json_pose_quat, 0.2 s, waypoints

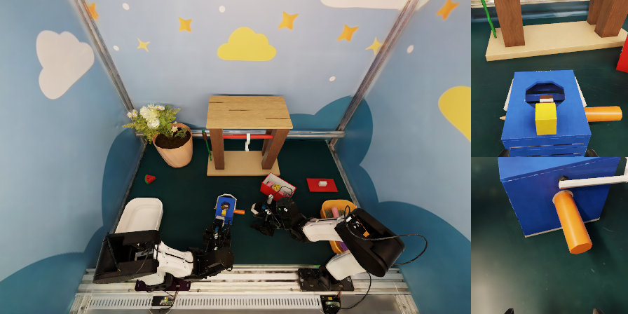R 218 -47 48, 25 78 -57, 93 -36 -9, 52. L 191 94 101, 96 -19 -22, -20 -98 -2, 48. Camera -105 57 884, 64 -2 -77, 0 -100 2
{"right": {"position": [0.218, -0.047, 0.048], "rotation": [0.294, -0.743, -0.484, -0.358], "gripper": 0.052}, "left": {"position": [0.191, 0.094, 0.101], "rotation": [0.056, 0.777, -0.083, 0.621], "gripper": 0.048}}

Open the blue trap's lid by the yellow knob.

{"right": {"position": [0.237, -0.033, 0.076], "rotation": [0.305, -0.684, -0.528, -0.399], "gripper": 0.051}, "left": {"position": [0.191, 0.097, 0.106], "rotation": [0.053, 0.773, -0.071, 0.628]}}
